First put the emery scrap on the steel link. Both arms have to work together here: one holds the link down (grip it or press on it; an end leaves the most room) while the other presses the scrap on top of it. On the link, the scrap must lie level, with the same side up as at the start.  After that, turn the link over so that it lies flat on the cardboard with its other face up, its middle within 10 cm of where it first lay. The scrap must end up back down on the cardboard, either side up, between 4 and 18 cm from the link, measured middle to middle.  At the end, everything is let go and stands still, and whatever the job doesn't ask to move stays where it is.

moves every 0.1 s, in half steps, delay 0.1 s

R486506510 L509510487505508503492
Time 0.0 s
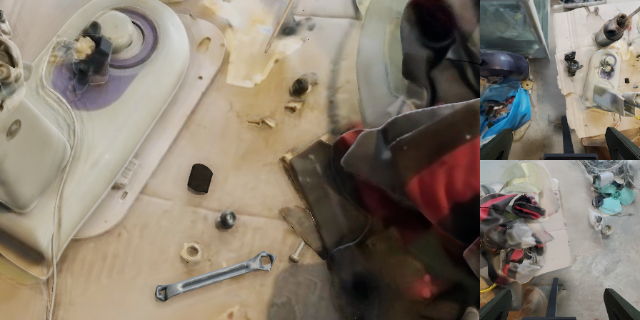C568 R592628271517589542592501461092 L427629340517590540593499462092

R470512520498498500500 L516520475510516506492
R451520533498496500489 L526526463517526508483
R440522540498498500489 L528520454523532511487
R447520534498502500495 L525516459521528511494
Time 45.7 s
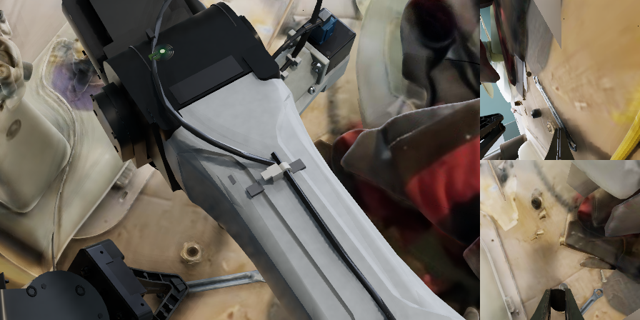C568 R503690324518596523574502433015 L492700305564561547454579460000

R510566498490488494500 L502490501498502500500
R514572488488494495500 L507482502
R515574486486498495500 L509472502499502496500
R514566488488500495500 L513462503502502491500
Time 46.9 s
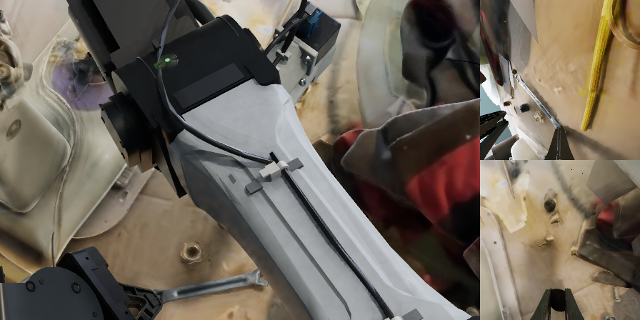C568 R503694326516595525578503437015 L487700302558570541445572457000

R512556491488502495509 L541430523511496477500
R512554491489502497500 L541430523511496477500
R510548491491502496500 L541430525511496477500
R509530494493500498500 L534440520509496479500
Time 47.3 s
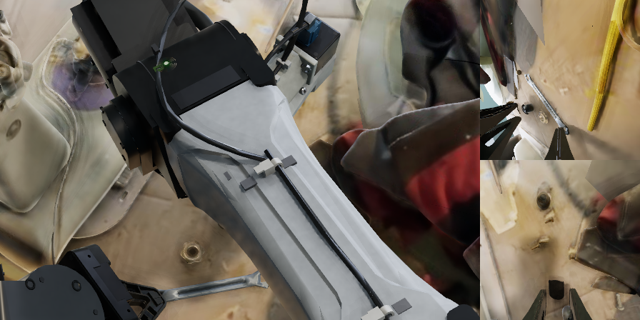C568 R504699325518596522578500437025 L489698303560568542447573458000

R503514495 L520460515507496488500
R503510495 L509480512507496494500
R503510495 L502490510503496497500
R501506498 L500496508
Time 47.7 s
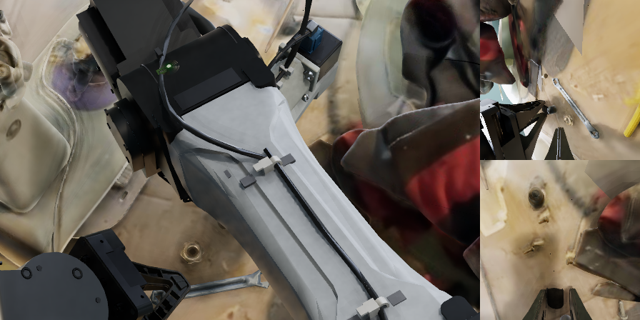C568 R504701325518596521577499437025 L493692304565563543452578459000

R501500498 L500498506
R500496500500500500500 L499498504
R499488502
R497480505502500501500
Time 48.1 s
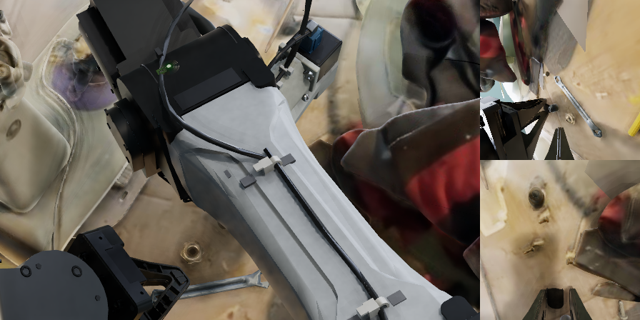C568 R504701325518596521577499437025 L493692305564562544453578459000

R494472510
R494466510
R493460514507500504500
R490462517510500506500
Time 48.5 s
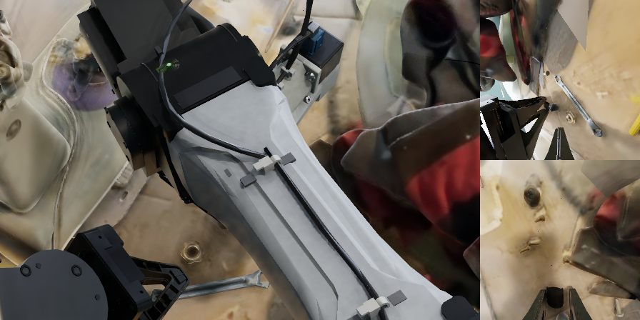C568 R504700324519596519577497437025 L493692305564562545453578459000

R491458515507500504500
R493452512507500502500
R491448513507500504500
R491452515507500504500
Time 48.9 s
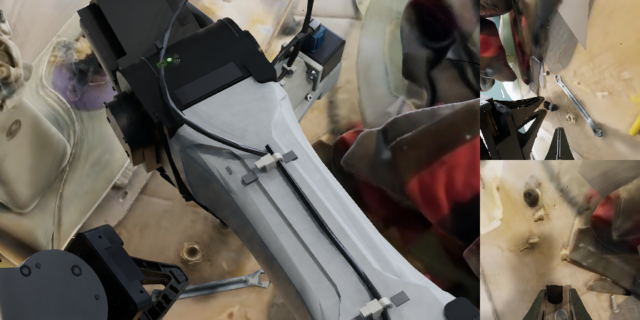C568 R505699324519596518577497437025 L493692305564562545453578459000

R491456515507500504500
R490460517509500504500
R491464515509500504500
R491466515509500504500
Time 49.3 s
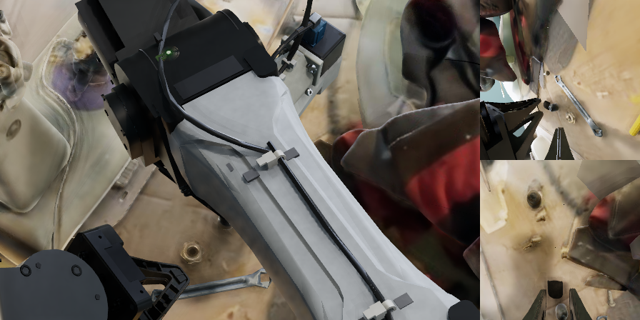C568 R505698324519596518577497437025 L493692305564562545453578459000

R493466514507500504500
R493468512507500504500
R494476510507500502500
R497484503
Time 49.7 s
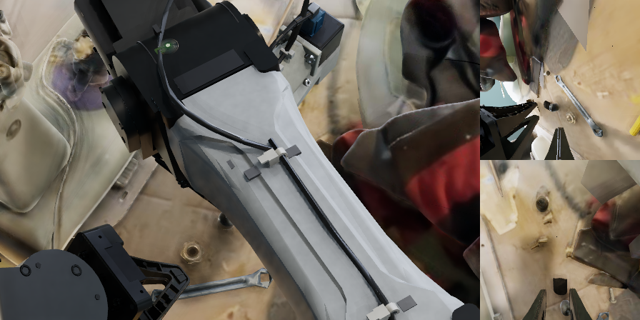C568 R504695325518596520577499437025 L493692305564562545453578459000

R499484502
R499486502
R499486502
R499486502
R499486502
R499488502
R499492502
R500496500
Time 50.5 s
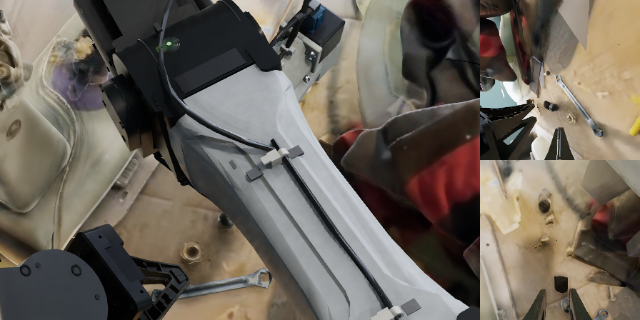C568 R504694325517596521577500437025 L493692305564562545453578459000

hold
hold
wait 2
R495488505504498507500
R492476510508498515500
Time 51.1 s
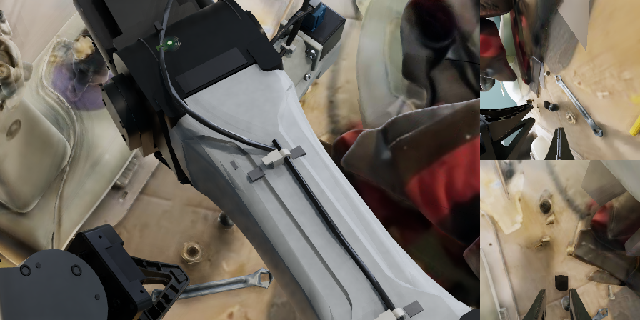C568 R504693326517596522577500437025 L493692305564562545453578459000

R485458516515494525500
R484452517515492533500
R483454515514490538500
R481458513512490540500
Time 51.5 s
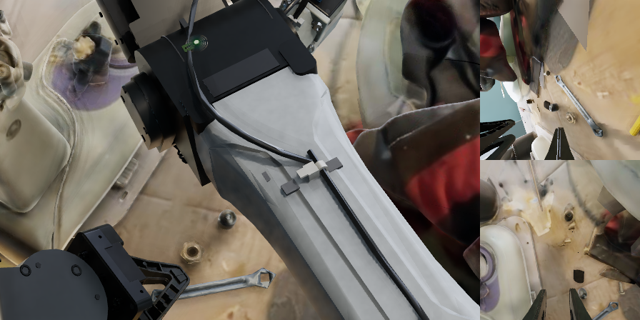C568 R501683330504594535577519439024 L493692305564562545453578459000

R478462510510488541500
R475464508510486541500
R473464509511484543500 L500500500494496500514
R473462509511484543500 L502502500485490500506
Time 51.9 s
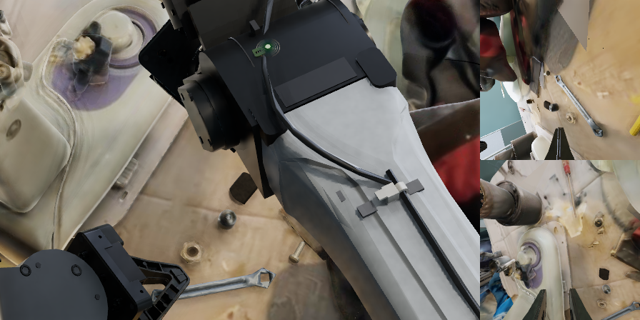C568 R498672335484587547572543446024 L493692305565562545453578459003

R481468497511484543500 L500502500475480498500
R488472485513484542500 L500504498467474498500
R505486455511484543500 L500504498462470495507
R519494435511484543500 L501504498459468492507
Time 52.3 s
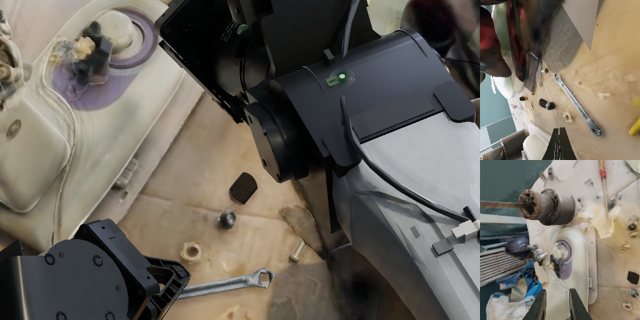C568 R496663338464573558563565458024 L493692305559568544455573448004

R531502420509484543500 L501506496455466493506
R534506415507484544500 L502508493455466493500
R518516434500486531500 L502508491466476494500
R516518432500484531500 L502514491464476495500
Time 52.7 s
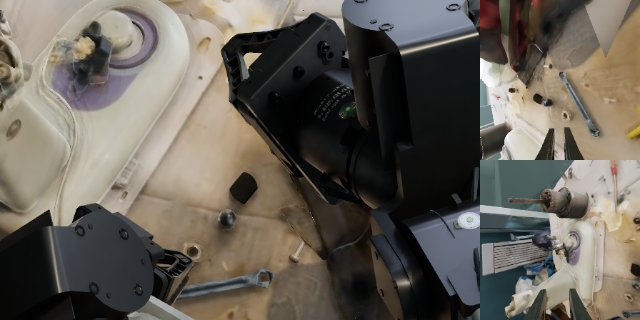C568 R504657327447554565548583471024 L493690306555574540469562428011

R519514429505482536500 L496522491461474500500
R519520437499486529500 L498520490467480500500
R520516433500484531500 L499520488465478499507
R521512427505482536500 L497522488461476502507
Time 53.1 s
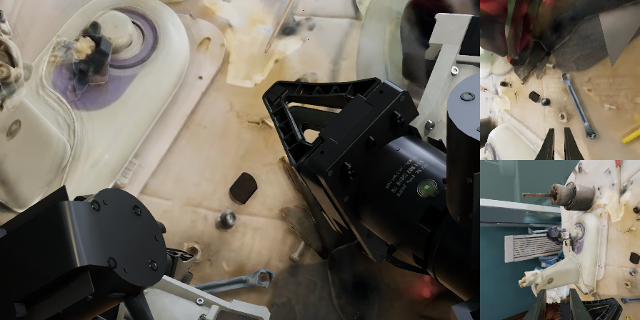C568 R508655320438541568537590479024 L493690306552578535478553418013

R517520436499484529500 L498522490468480502500
R520520431499484529500 L501520489467478500500
R519514429502482532500 L499522486463478501500
R519520435499484527500 L497522488468480502500
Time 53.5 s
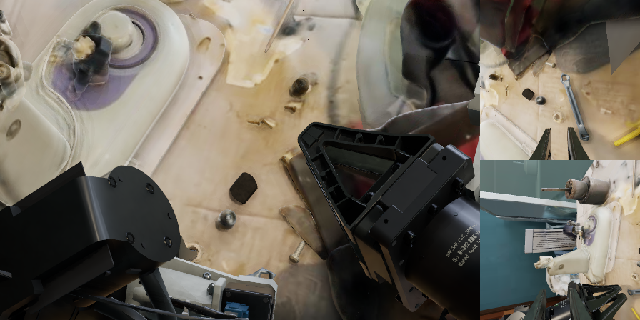C568 R514653312431523569524597491024 L493691306549582530487541410018

R514522441494484526500 L497520488468480502507
R511522446496484524500 L497520486468480502507
R512524448493484522500 L497522488468480502500
R506526457490486517500 L497520488474486502500
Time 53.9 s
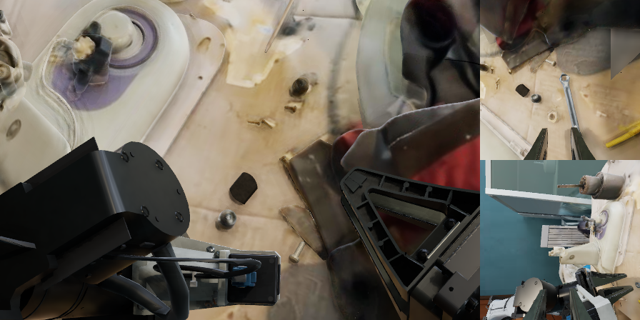C568 R518650305427509568511599499024 L493691306548585524497529404024

R503528462489486515500 L497522486472486503500
R503522464493488514500 L497520486472484503500
R504526466493488512500 L497520486472484503500
R503530470488488511500 L495520487472484505500
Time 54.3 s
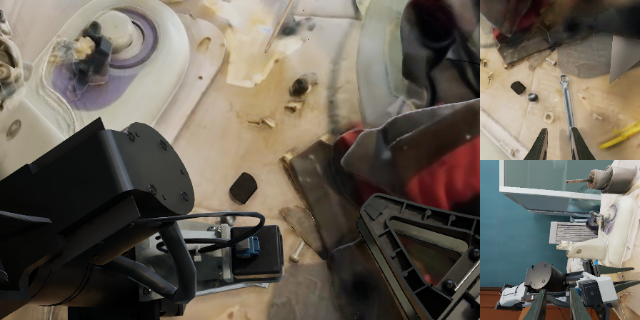C568 R520649301425501566504600503024 L494692306547586519505519402024

R500534477487490507500 L497526488472484505505
R498536482487492505500 L501530489470484503505
R497538486486492503500 L503532489470484503500
R497536488486492501500 L501528487476488504500
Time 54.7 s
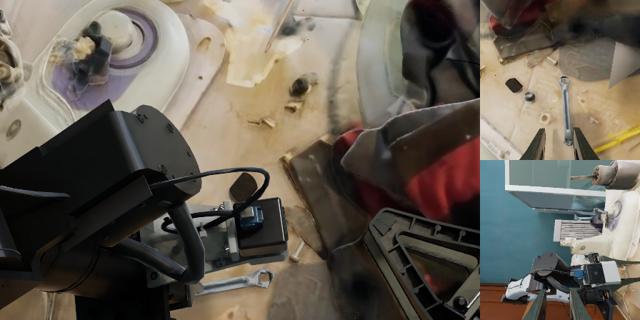C568 R521648299424498565501600504024 L494693306546588514513509401029

R498536490486492501500 L499522486483494504500
R498536490488494501500 L495518487487496505500
R496534493488494501500 L495518489489498505500
R497522495492496500500 L493518489491498506500
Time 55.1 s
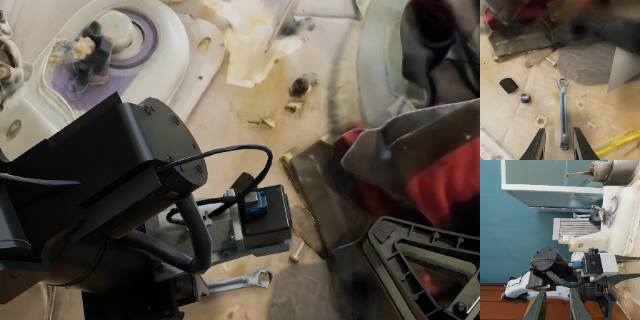C568 R520651298423500564500600501024 L495694305547588511516503401029

R500508498 L493520489491498506500
L494516491493500506500
L497510495
L499504496
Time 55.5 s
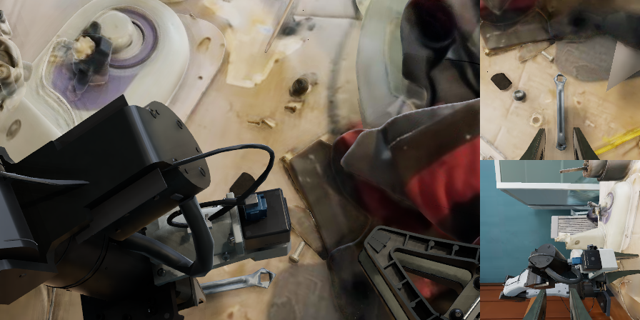C568 R520652298422501563500600499024 L494696304544589508517500401029

hold
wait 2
L494504500500498500500
L487510499500496500500
L485514498
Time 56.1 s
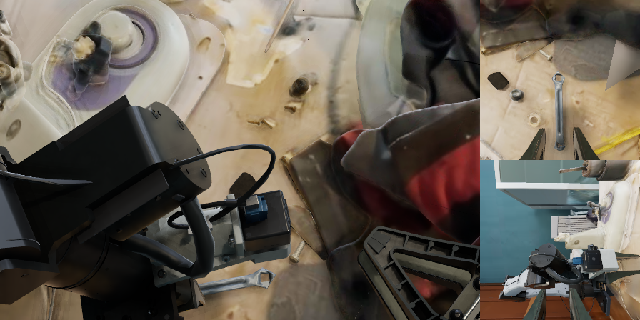C568 R520653298422501563500600499024 L494696304544589507517499402029

L483518496
L480524495
L480528495
L483524496
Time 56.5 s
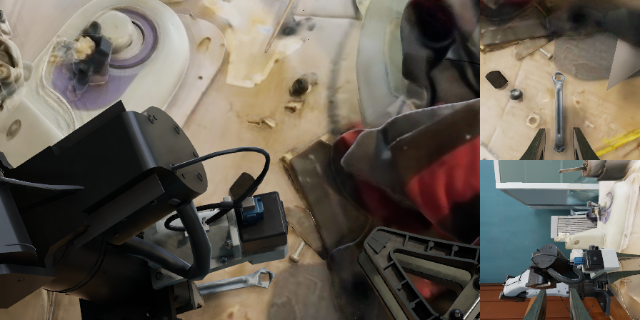C568 R520653298422501563500600498024 L494697304545589508518499402029

L483524496
L487526497
L485528498
L484528496
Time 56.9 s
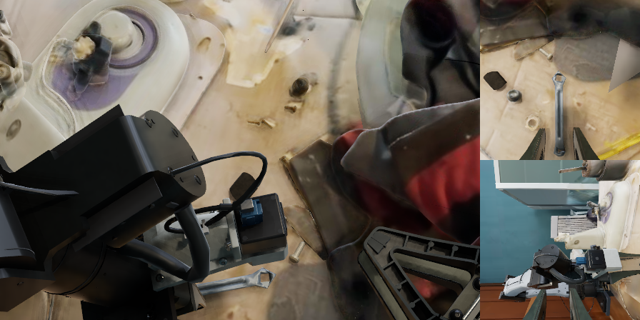C568 R520653298422501563500600498024 L494698304546589508518500402029

L480526495
L480526495
L478526495
L478526495
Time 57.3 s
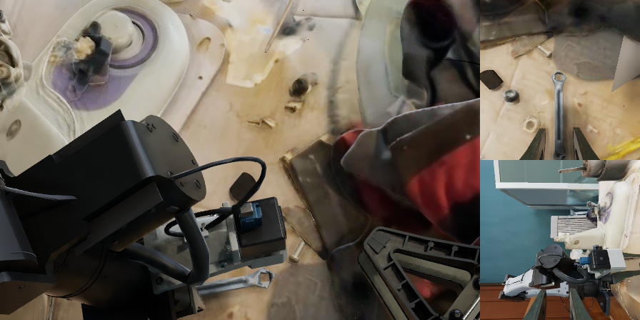C568 R520653298422501563500600499024 L494700304546589508518500402029

L481522497
L483520496
L483518496
L483518496
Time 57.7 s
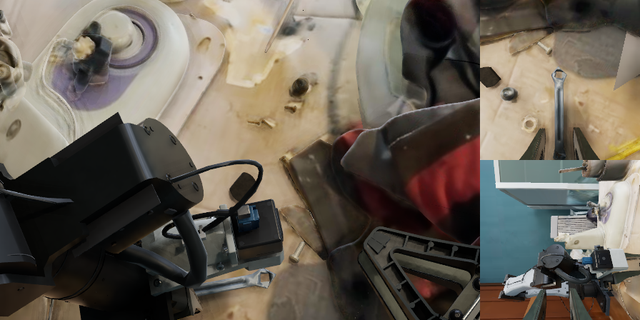C568 R520653298422501563500600499024 L493700304545589508518499402029

L483518496
L484514496
L484514496
L484514496
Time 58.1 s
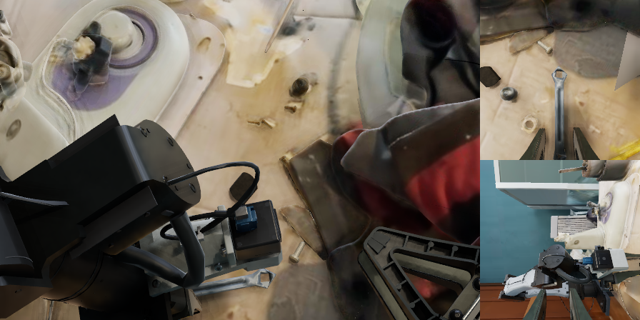C568 R520653298422501563500600499024 L493701304546588508518500402029

L484514496
L484514496
L484514496
L484514496
L484514496
L484514496
L484514496
L484514496500498506495
L484514496500498506495
L486514495500500506494
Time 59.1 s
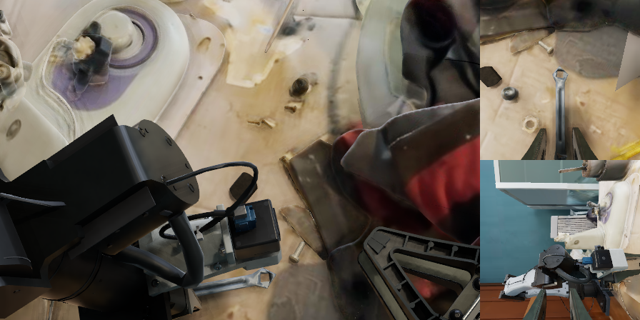C568 R520653298422501563500600499024 L493701304546588509519500402026

L486514493499500504494
L488512493497500505494
L488514493497500505494
L488512493498500507494
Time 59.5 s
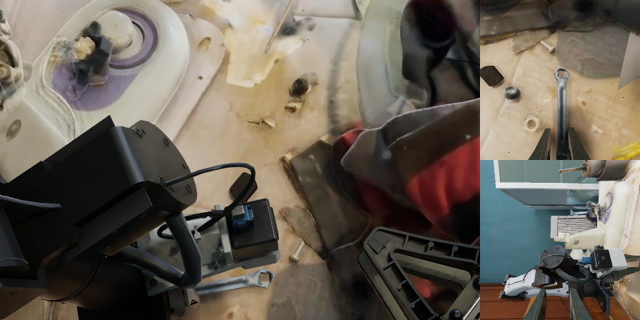C568 R520653298422501563500600499024 L493701305546588510519501402017

L488512493498500507494
L490512494497500505495
L492510494499500504495
L492510494497500505495
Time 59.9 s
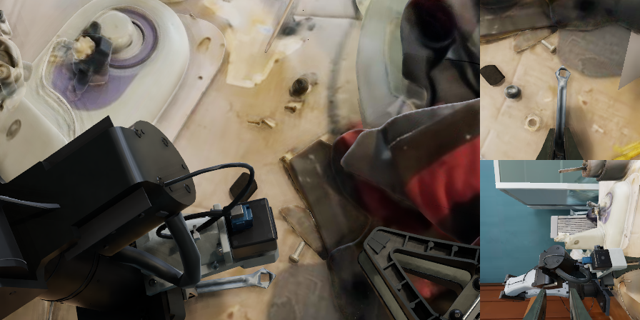C568 R520653298422501563500600499024 L493701305546588510519501402010

L492512494497500505495
L493510496497500503495
L492510494497500503495
L492510494497502503507
L494510493
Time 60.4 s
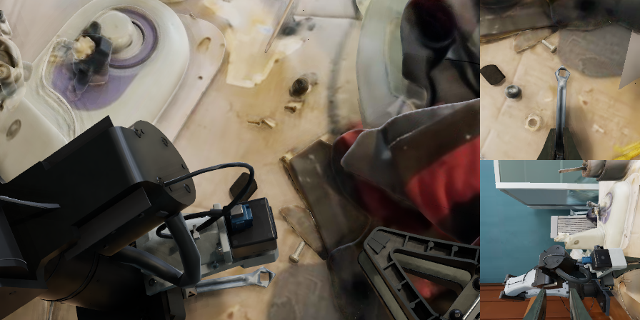C568 R520653298422501563500600499024 L493701305546588510519501402009

L501504496
L508496498
L515482500498502500500
L519468503501502498500
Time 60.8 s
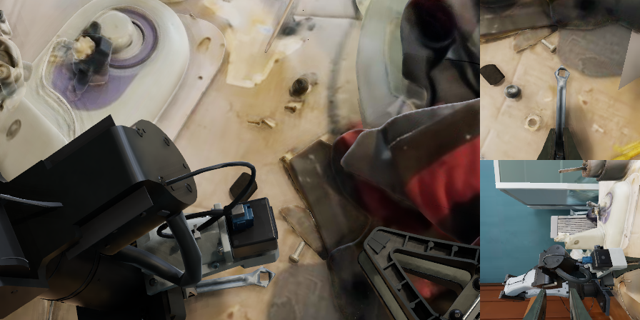C568 R520653298422501563500600499024 L493701305545589509519501402009

L518458506
L518446508502500493500
L523428509504500491500
L532408513507500486500
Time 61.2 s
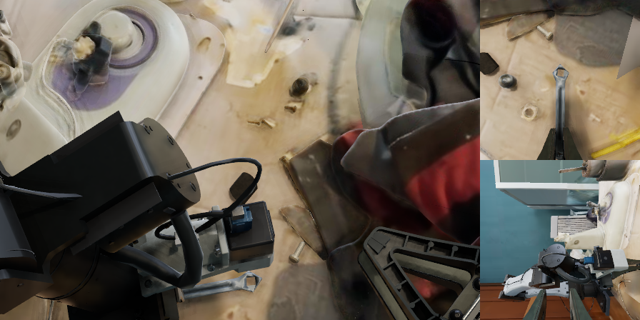C568 R520653298422501563500600499024 L489701303539592506519499402009

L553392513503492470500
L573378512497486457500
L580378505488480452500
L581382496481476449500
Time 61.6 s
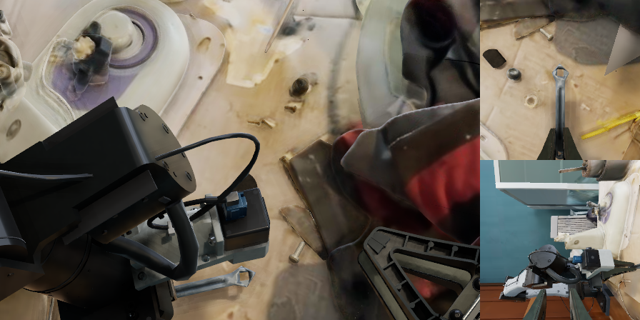C568 R520653298422501563500600499024 L490695302540591505524494403009

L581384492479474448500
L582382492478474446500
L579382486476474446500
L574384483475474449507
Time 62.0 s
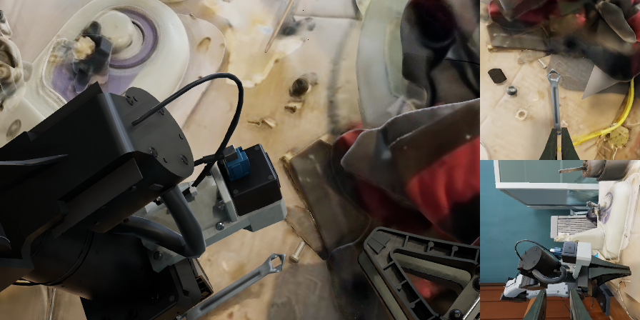C568 R520653298422501563500600499024 L497687301555584501536478409006

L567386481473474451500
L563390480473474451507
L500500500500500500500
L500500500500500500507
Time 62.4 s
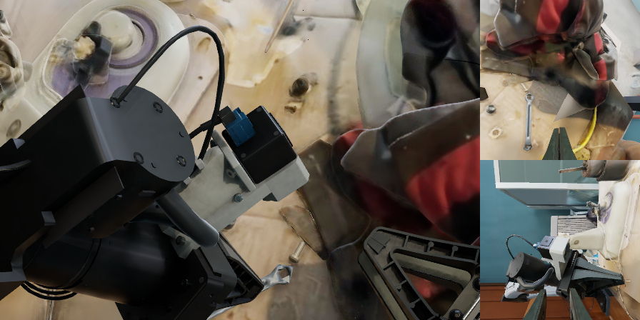C568 R520653298422501563500600499024 L505679298568574500542461418002

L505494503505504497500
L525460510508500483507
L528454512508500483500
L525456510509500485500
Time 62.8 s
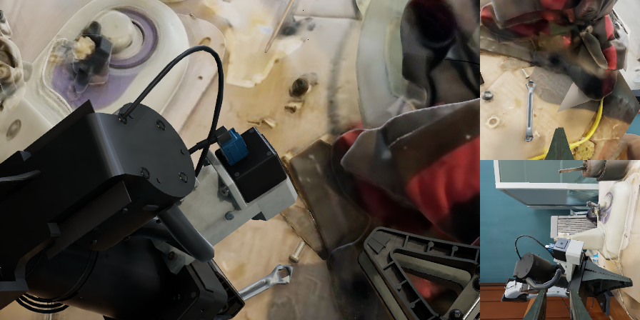C568 R520653298422501563500600499024 L502684297563578498544462419000

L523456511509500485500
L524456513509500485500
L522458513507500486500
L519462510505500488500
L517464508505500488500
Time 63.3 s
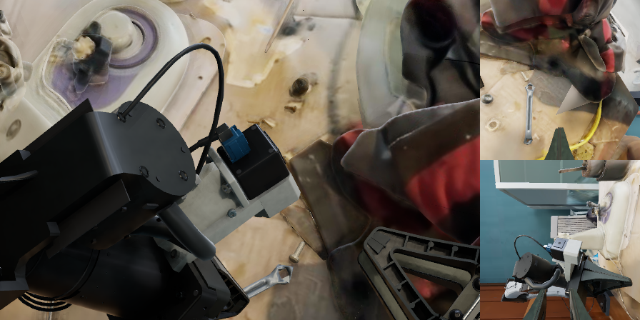C568 R520653298422501563500600499024 L503683297565576499543462418000

L514472507504500491500
L507486504
L502496501
hold
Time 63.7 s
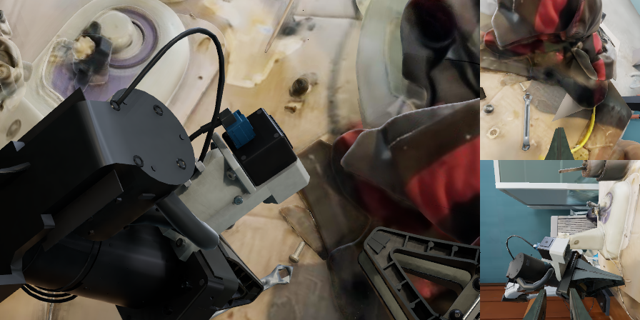C568 R520653298422501563500600499024 L505679298568573500542461418000

hold
L497510503506500507514
L493520506512500514510
L490532511520500522523
L486548510526500530517
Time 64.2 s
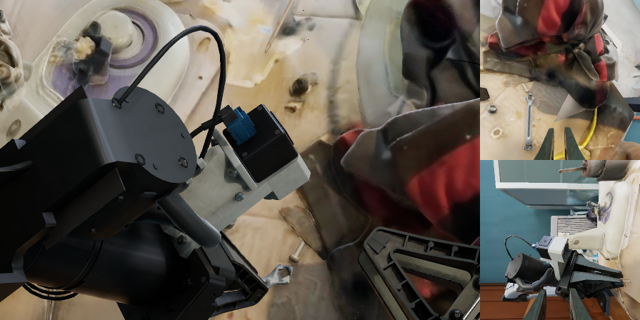C568 R520653298422501563500600499024 L505678299567574502543464417016

L488546509523502525509
L485548512523500525500
L483544513521500526500
L484546510519500528500
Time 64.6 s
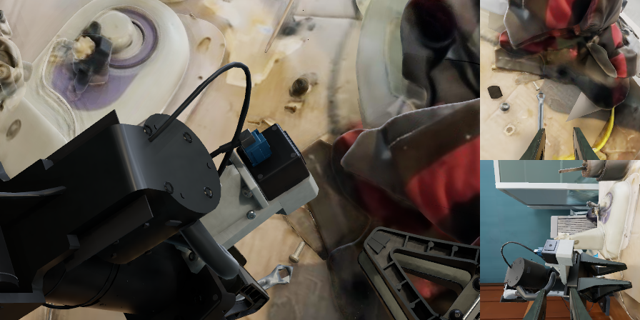C568 R520653298422501563500600499024 L504682300560580511546478414029

L486542510517502525500
L488538509516502521500
L485536508516502521500
L485538506516502521500
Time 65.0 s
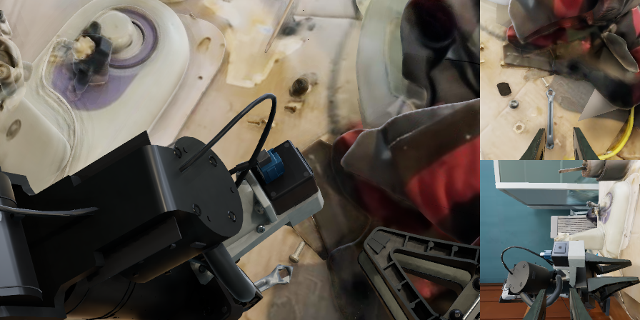C568 R520653298422501563500600499024 L503686301553583518548488413029

L485538506516500523500
L486534503511500520500
L488528503508502515500
L490522502505502511500
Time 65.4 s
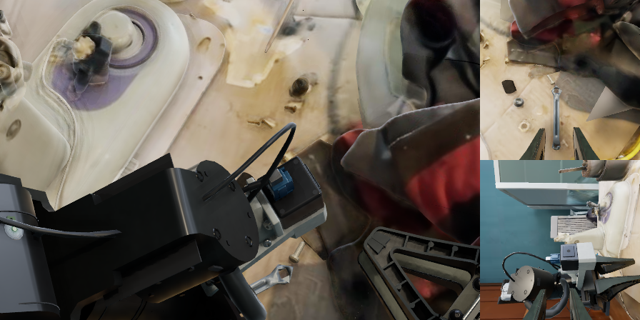C568 R520653298422501563500600499024 L502688302547585523548497413029

L490522501502502510500
L491522498502502510500
L491522498501502510500
L493518498500502508500
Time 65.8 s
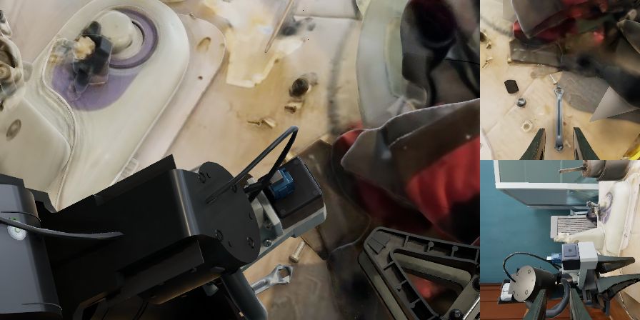C568 R520653298422501563500600499024 L502689303546585524548499412029

L495510497
L498504499
hold
hold
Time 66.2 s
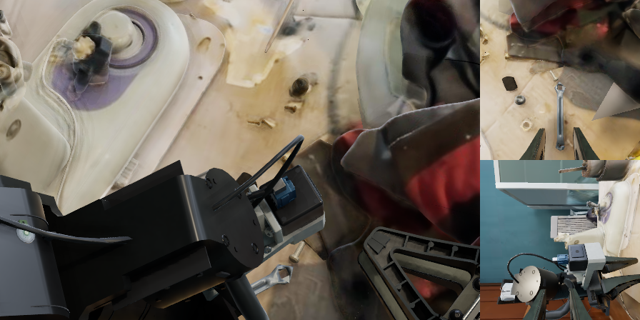C568 R520653298422501563500600499024 L501691302544587524548500412029

L490514494499500504500
L483526490496500509500
L478534487495500512500
L474538486495498512500
L474538488496498507500
L470542489496498507500
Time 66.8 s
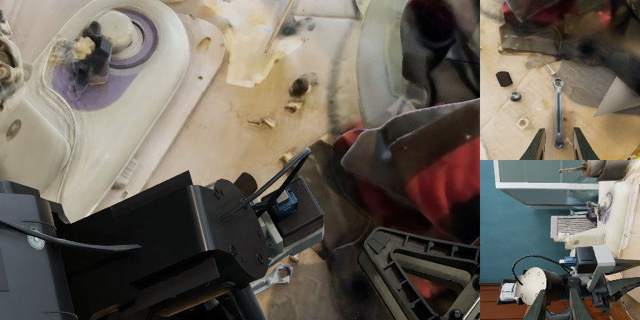C568 R520653298422501563500600499024 L500693301541588523547501412029

L473536492497498505500
L482532494
L487530497
L487528497
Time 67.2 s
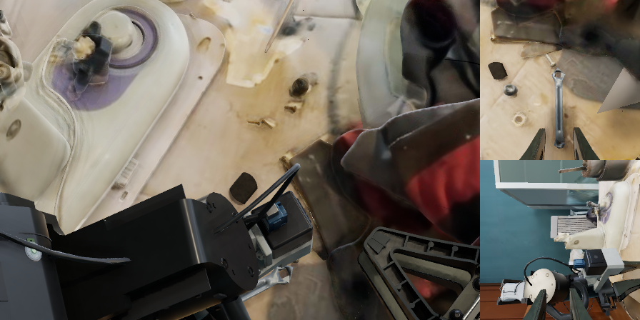C568 R520653298422501563500600499024 L498697301540589522546501411029

L484528496
L489526497
L487526497
L484526496
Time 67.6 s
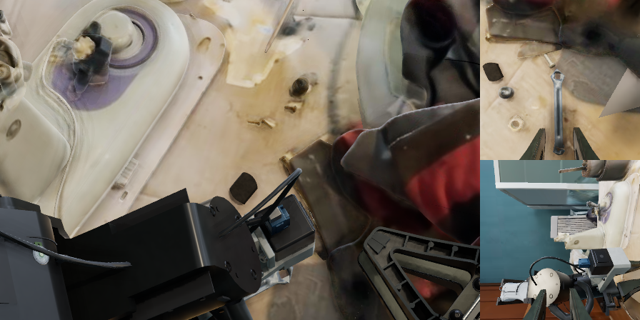C568 R520653298422501563500600499024 L499698301540589522546501411029

L482526494
L482526494
L480526495
L482524494
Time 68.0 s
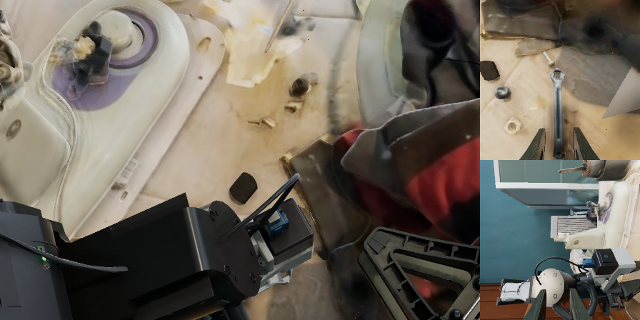C568 R520653298422501563500600499024 L498700301540589522546501411029

L484520494
L484518494
L484516496
L484516496
L484516496
